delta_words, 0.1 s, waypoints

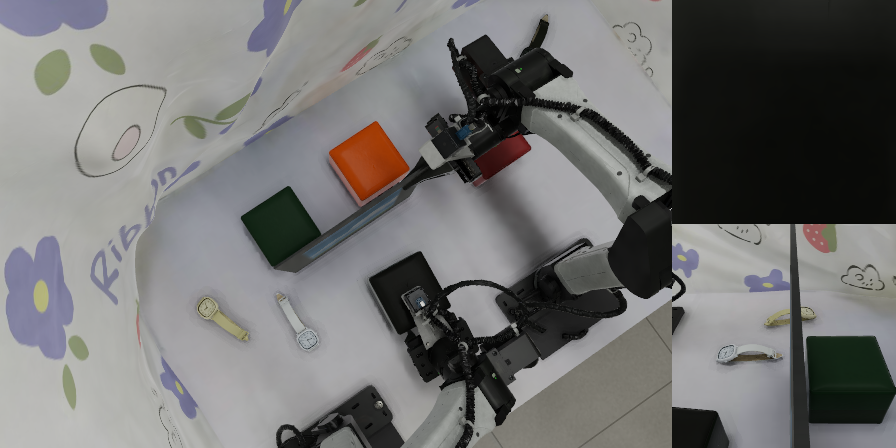R 100 762 144, -79 28 -54, -56 2 83, 3. L 146 943 -75, -22 91 35, 86 2 51, 45. Camera 977, 0 99 11, 100 0 0

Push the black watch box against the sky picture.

R left 13 down 2 away 20 tipaway 1 close 3 L left 26 up 1 away 56 cw 2 close 1
